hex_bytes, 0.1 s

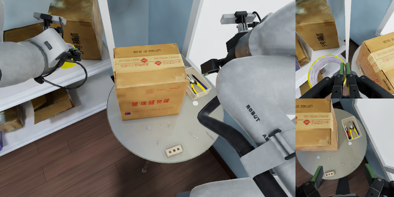R 226 440 390, -7 88 47, 99 0 15, 91. L -253 467 495, 14 60 78, 98 1 -18, 8. Camera 838, 1 84 55, 100 -1 0

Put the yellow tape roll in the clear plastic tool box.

83D7AD80D81E7AE79A7067FE87E7F27DC7FC81BFEB
